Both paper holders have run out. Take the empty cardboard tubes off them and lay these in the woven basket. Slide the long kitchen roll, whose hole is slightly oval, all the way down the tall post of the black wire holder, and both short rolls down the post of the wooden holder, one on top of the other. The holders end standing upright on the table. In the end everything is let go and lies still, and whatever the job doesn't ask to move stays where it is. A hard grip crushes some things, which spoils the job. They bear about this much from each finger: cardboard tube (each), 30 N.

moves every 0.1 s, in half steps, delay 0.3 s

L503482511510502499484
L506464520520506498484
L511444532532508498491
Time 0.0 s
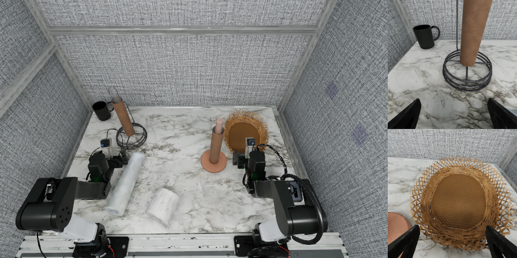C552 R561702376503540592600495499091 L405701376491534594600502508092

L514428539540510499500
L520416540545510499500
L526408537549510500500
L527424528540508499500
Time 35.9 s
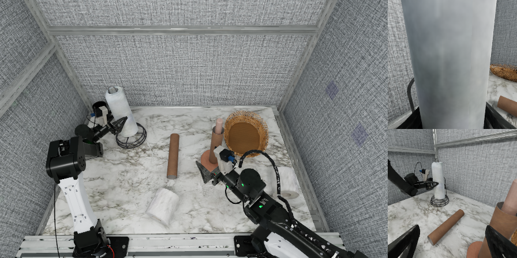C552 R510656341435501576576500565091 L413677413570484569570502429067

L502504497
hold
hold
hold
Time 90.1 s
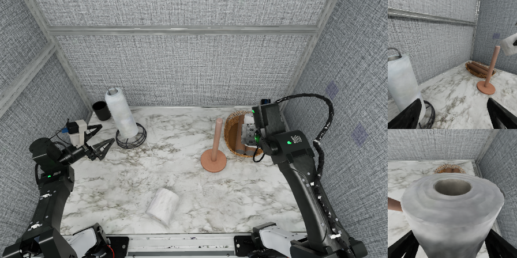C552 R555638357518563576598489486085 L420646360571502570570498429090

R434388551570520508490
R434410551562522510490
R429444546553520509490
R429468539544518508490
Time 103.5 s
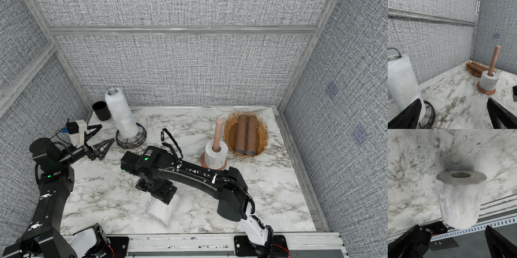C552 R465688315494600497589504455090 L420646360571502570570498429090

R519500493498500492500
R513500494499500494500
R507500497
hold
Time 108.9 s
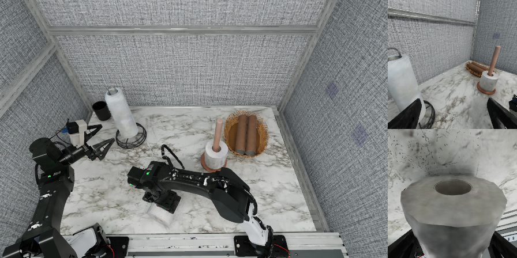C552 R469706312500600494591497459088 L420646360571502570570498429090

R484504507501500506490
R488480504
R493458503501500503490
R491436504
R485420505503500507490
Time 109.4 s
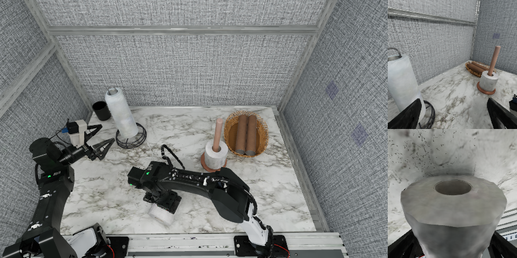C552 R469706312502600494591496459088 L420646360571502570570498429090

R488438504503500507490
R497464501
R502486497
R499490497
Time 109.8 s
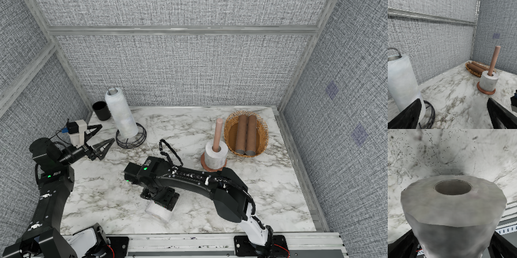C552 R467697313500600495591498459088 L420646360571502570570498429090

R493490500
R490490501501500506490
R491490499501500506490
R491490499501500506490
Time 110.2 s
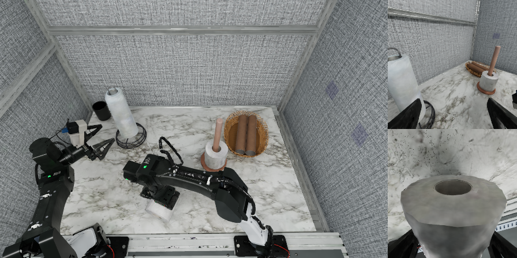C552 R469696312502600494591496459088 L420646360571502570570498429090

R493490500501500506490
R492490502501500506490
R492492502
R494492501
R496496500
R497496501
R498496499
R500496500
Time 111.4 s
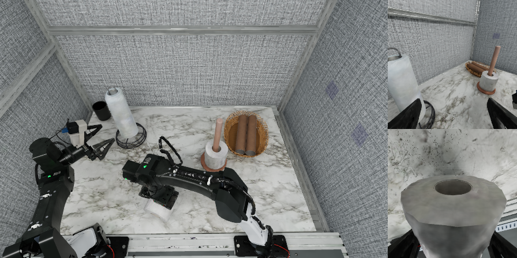C552 R467696313500600495591498459087 L420646360571502570570498429090

R501496498
R501496498
hold
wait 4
R513486513510498499490
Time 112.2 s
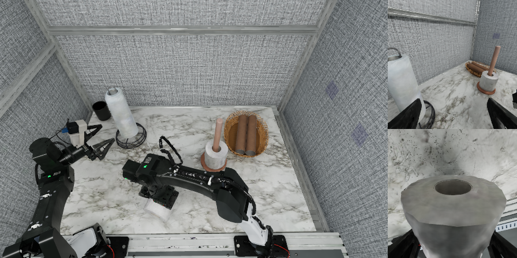C552 R467695313499600495591499459087 L420646360571502570570497429090

R523472528521496496490
R536450548535492496490
R546438563546490493490
R554428573553486490490
R559424579555486487490
R562424583557486484490
R561422584560488483490
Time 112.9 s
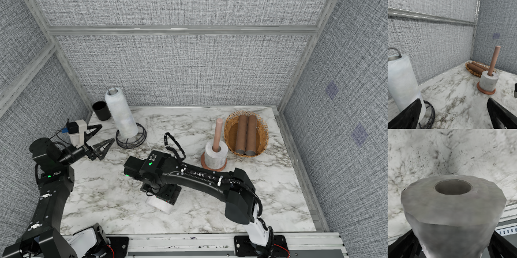C552 R470687318497599510592507462087 L420646360571502570570497429090

R557418587562488484490
R558412590562490484490
R555408590564492483490
R552406591564492483490
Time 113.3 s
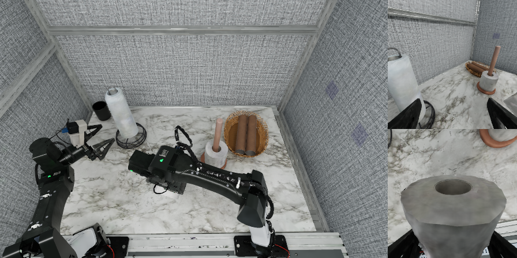C552 R478672327497593536595514472087 L420646360571502570570497429090

R548404590565492482490
R540398591566494484490
R537390589568496485490
R536382586568498485490
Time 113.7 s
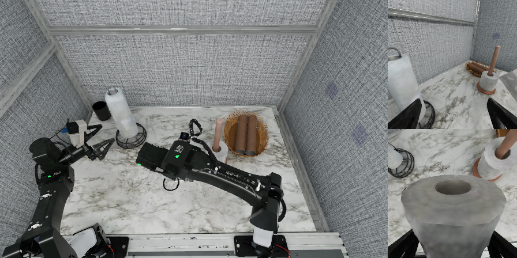C552 R486658336498581559597516481087 L420646360571502570570497429090

R537374581569502484490
R539368578569504484490
R544366574568508481490
R549364570567512483490
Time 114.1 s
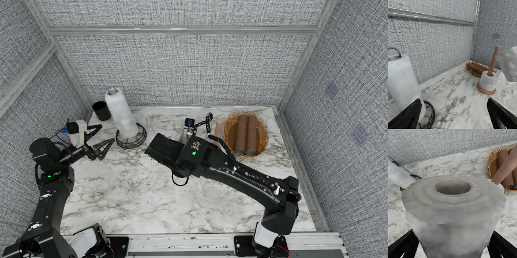C552 R492643346497562578598516491087 L420646360571502570570497429090

R559372569564518483490
R567382567562524484490
R573410564554528484490
R574430560549530485490
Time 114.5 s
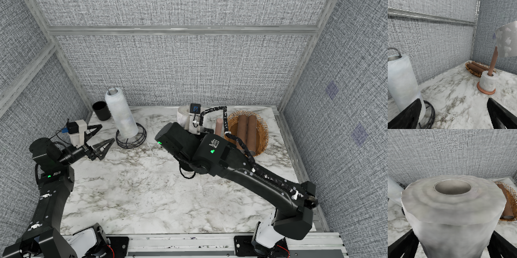C552 R499627354501539592599510495087 L420646360571502570570497429090

R567458551540528489490
R558470543532524494490
R546476536527520498490
R532474524524516503490
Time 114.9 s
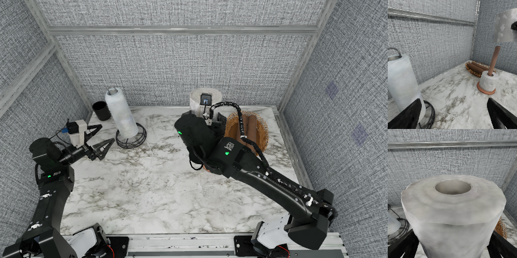C552 R511620362513519597599500486087 L420646360571502570570497429090

R523482519520512505490
R519488514516512505490
R520494513513512506490
R517494510512510507490
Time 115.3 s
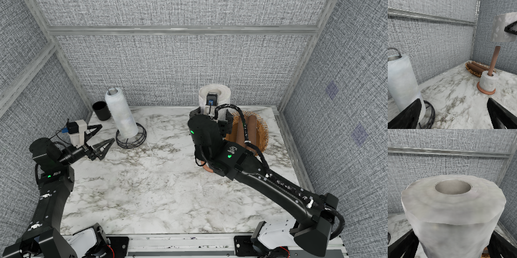C552 R516621365519512597598496481087 L420646360571502570570497429090

R517496510512510507490
R517496510510510506490
R517496510510510506490
R517494510510508506490
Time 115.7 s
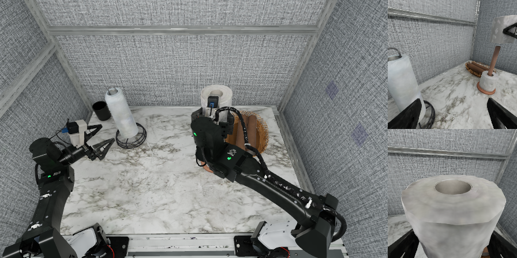C552 R518624366521510597598495479087 L420646360571502570570497429090

R514492508510508506490
R512486507509508508490
R507482507511506509490
R507482507511506509490
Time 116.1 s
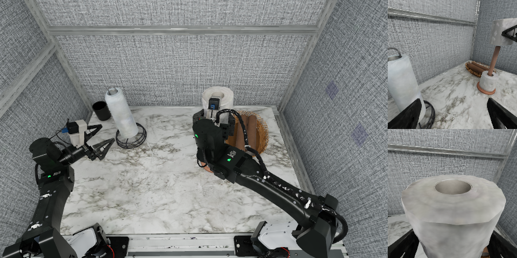C552 R520626367522509597597494478087 L420646360571502570570497429090

R507482507509506508490
R507484507509506508490
R506486506507506507490
R504490505506504506490
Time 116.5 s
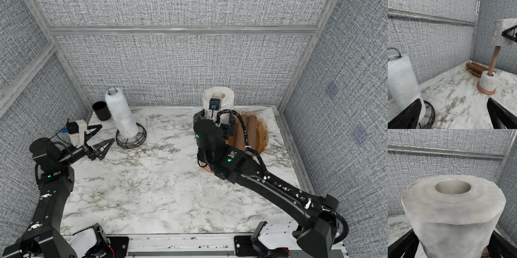C552 R520625367523509597597494478087 L420646360571502570570497429090

R500496504
R498500503
R495502504
R495504504
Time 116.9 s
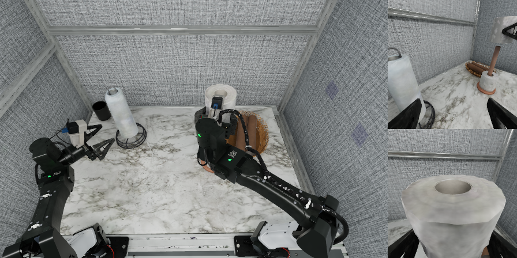C552 R521623367525506597597498475087 L420646360571502570570497429090

R495506504
R496504502
R496504502
hold
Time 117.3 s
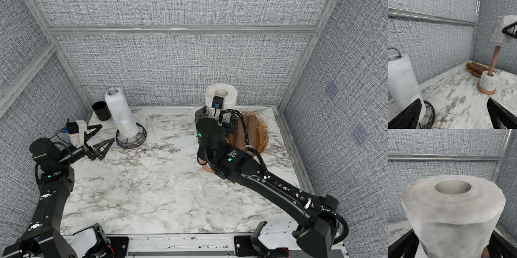C552 R521623367525506597597499475087 L420646360571502570570497429090

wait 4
R506504499
R513510498
R514518497
R512524496502498501490
R509522494504498505490
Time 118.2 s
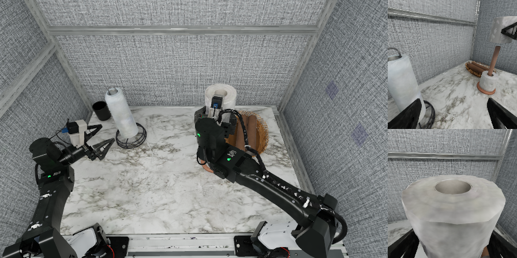C552 R521624368526506597597498475086 L420646360571502570570497429090

R507518493506498506490
R507516493507498507490
R507518493507498507490
R507528493508498510490
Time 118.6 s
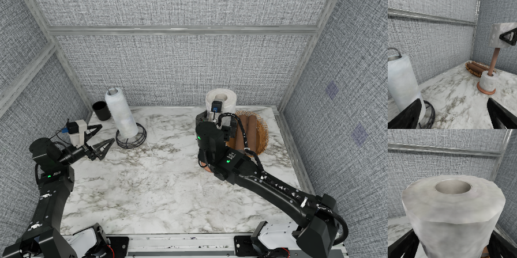C552 R522630368526507596596495474086 L420646360571502570570497429090

R504538493508498510490
R504554493508498510490
R503564495508498510490
R503540495510498511490
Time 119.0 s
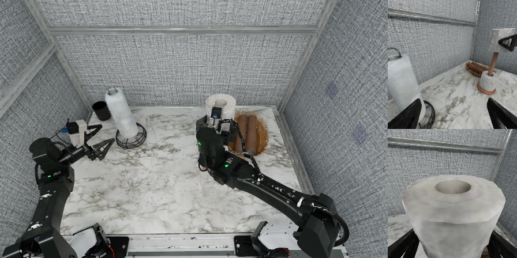C552 R523638368526507596596495474086 L420646360571502570570497429090

R501542498510498511490
R498550499510498511490
R497548501506498509490
R497560501504498505490
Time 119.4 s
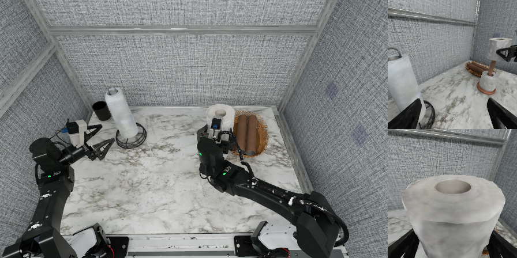C552 R523647367526507596596496474086 L420646360571502570570497429090

R497560501506498509490
R498548499506498509490
R498552499506498506490
R498544499506498509490
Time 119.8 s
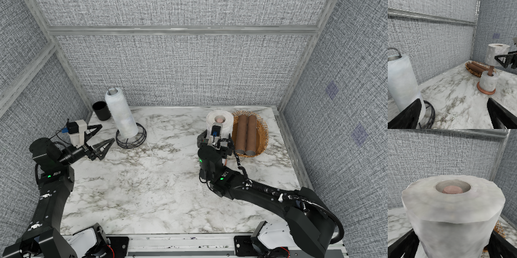C552 R524658367526506596597498474086 L420646360571502570570497429090

R498548499506498509490
R498534499506498506490
R500524500506498506490
R501518498506498506490
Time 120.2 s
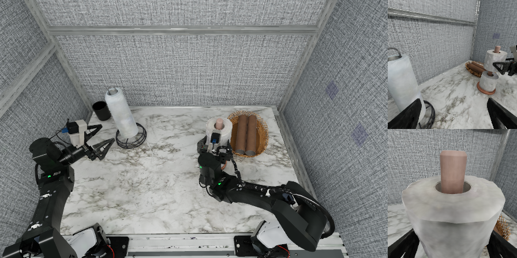C552 R523667367526506596597497474086 L420646360571502570570497429090

R501522498
R499526497
R499522497500498500490
R501518498
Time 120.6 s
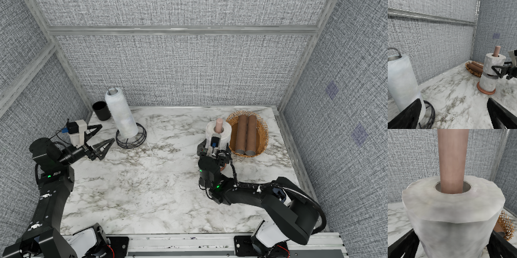C552 R524672367526505596596499474086 L420646360571502570570497429090

R502518497
R502524497
R500520496
R499512497
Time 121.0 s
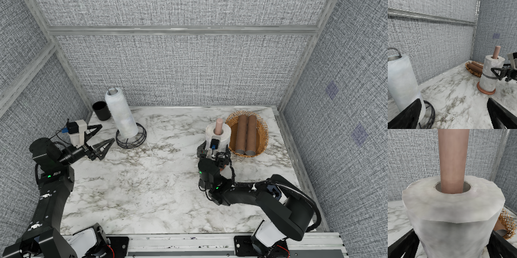C552 R523675367526505596596499474086 L420646360571502570570497429090

R499506497
R499504497
R502506497
R502506497
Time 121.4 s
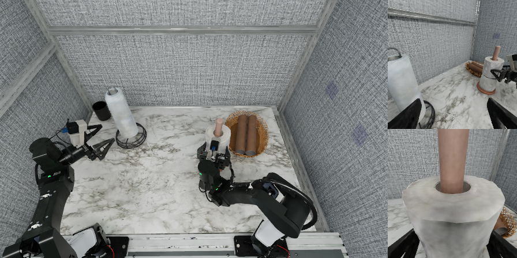C552 R524677367526505596596499474086 L420646360571502570570497429090

R499506497
hold
hold
hold
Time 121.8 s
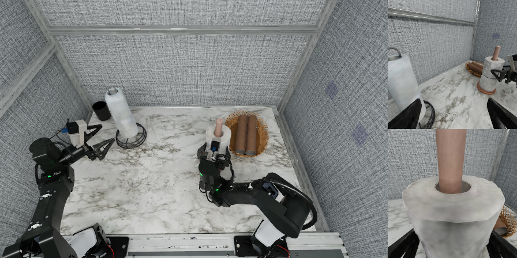C552 R524677367526505596597499474086 L420646360571502570570497429090

R500502500498498499514
R500502500498500499505
hold
hold
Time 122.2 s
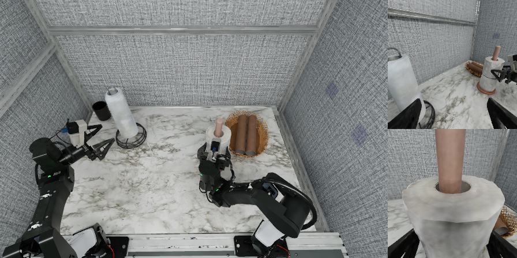C552 R524677367526505596597499474087 L420646360571502570570497429090

hold
hold
R499504497
R499508494
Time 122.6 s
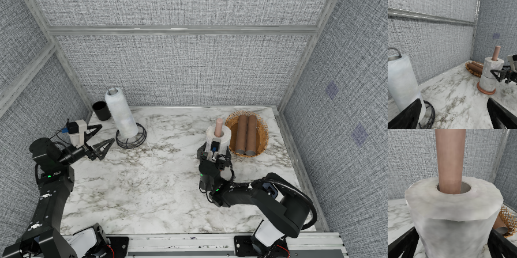C552 R524677367526505596597499474090 L420646360571502570570497429090

R498512492
R499516490
R499520486
R499522483498502496500
R498510473496502495500
R498496461494504494500
R495476447494504494500
R497456440498506496500
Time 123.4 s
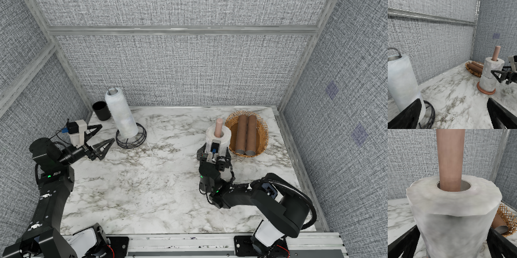C552 R523678365525505597597499475090 L420646360571502570570497429090

R498446435499508497500
R498444435498508496500
R497446444499508497500
R498450454500508500500
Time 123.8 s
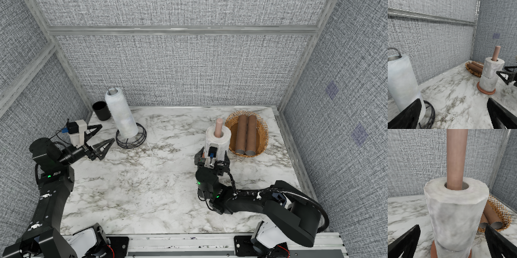C552 R520673356523506597597498477090 L420646360571502570570497429090

R505472473499508497500
R508488484499508494500
R511496493500508496500
R509494494501506498500
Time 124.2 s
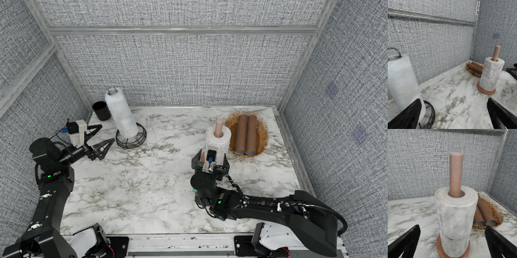C552 R518665350522505597597500478090 L420646360571502570570497429090

R506492494
R505492496
R505494496
R504494498
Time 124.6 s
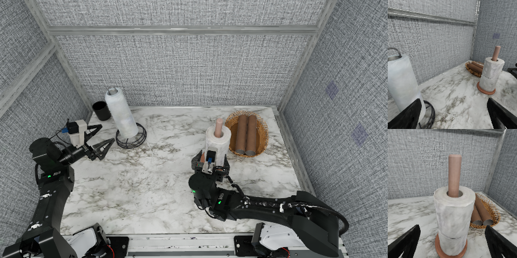C552 R518665349524505597597498476090 L420646360571502570570497429090

R501494498
R500494500
R497496501
hold
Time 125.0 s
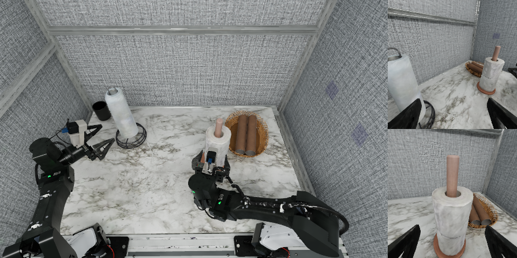C552 R519664348526505597597497475090 L420646360571502570570497429090

hold
hold
hold
hold
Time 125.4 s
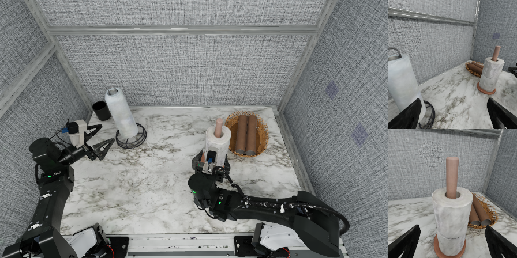C552 R519664348526505596597498474090 L420646360571502570570497429090

hold
hold
hold
hold
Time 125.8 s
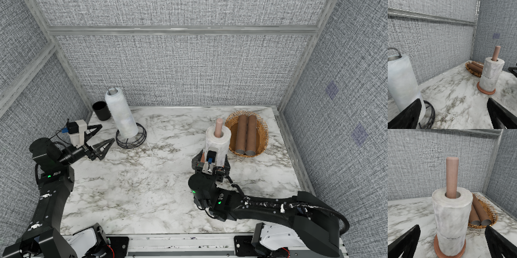C552 R519664348526505596597498474090 L420646360571502570570497429090

hold
hold
hold
hold
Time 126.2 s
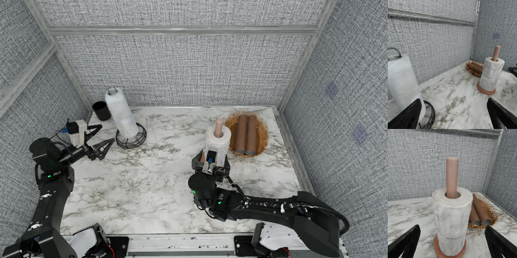C552 R519664348526505597597498474090 L420646360571502570570497429090

hold
hold
hold
hold
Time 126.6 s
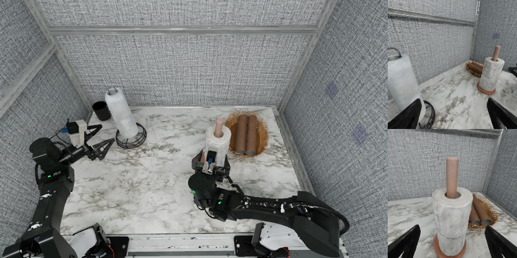C552 R519664348526505597597498474090 L420646360571502570570497429090

done
